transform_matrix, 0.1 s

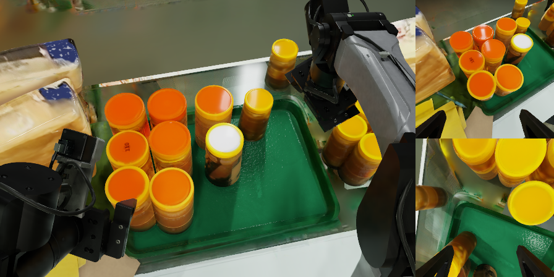R 394 -305 149, 25 -19 -95, -93 -32 -18, 80. L 235 84 242, 66 -35 -66, -47 -88 0, 92. Camera 1 -24 728, 52 -10 -85, -18 -98 0
right matrix: 0.267 -0.932 0.246 0.394 -0.928 -0.317 -0.194 -0.305 0.259 -0.176 -0.950 0.149; gripper: 0.080
left matrix: 0.586 -0.467 0.662 0.235 -0.312 -0.884 -0.347 0.084 0.748 -0.003 -0.664 0.242; gripper: 0.092

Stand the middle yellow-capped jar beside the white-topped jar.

right matrix: 0.011 -0.983 0.181 0.379 -0.968 -0.056 -0.243 -0.325 0.249 -0.173 -0.953 0.157
left matrix: 0.586 -0.466 0.663 0.235 -0.312 -0.885 -0.346 0.084 0.748 -0.003 -0.664 0.242
